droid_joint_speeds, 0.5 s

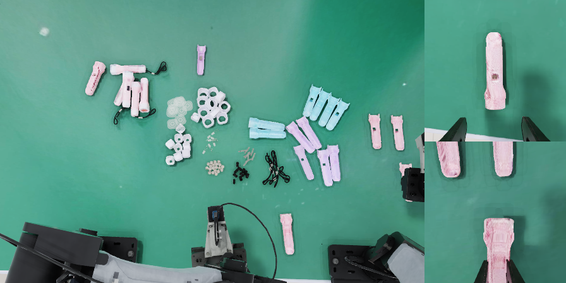R joints -32 63 29 -42 -8 -28, 176 -395 46, 27 -2 -96, -6 -100 0, 18. L joints -99 100 63 -59 -18 -107, 9 34 57, 31 7 -95, 13 -99 -3, 55. Camera 17 39 819, 30 2 -95, 3 -100 -1

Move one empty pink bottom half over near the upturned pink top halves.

[-0.08, 0.15, -0.10, 0.24, -0.02, -0.07, 0.96, -0.03, 0.04, 0.05, -0.02, 0.00, -0.03, 0.40]
